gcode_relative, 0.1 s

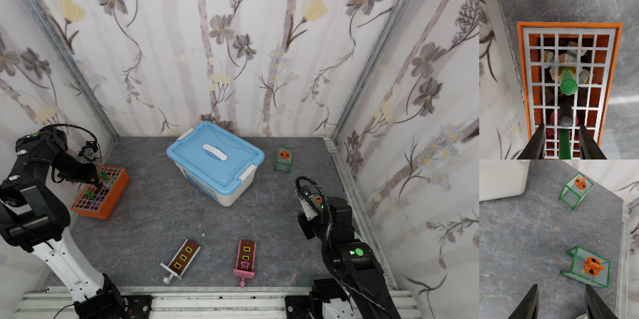R 251 -285 171, 76 6 -64, 34 -88 33, 45. L 389 492 132, 16 -2 -99, -13 -99 0, 35. Camera -57 -60 803, 63 -1 -77, 0 -100 1

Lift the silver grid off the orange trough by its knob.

T1 G91 G1 X0.0 Y0.0 Z0.0 A0.0 B0.0 C0.0 S45.2
T2 G91 G1 X0.4 Y0.2 Z-3.4 A0.0 B0.0 C0.0 S33.9
